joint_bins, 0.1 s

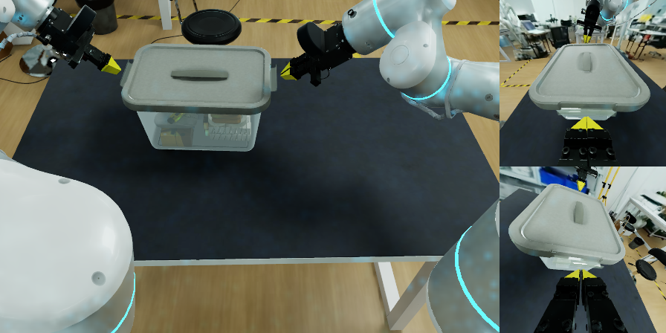R joints -86 57 -25 94 -52 54 8, 862 -65 178, 22 70 -68, 96 -6 26, 0. L joints 101 58 29 62 21 12 22, 884 339 180, -4 -70 -71, -100 6 0, 0. Camera 53 44 795, 65 -2 -76, -2 -100 1

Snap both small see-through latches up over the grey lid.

128 128 128 128 128 128 128 0 128 128 128 128 128 128 128 0
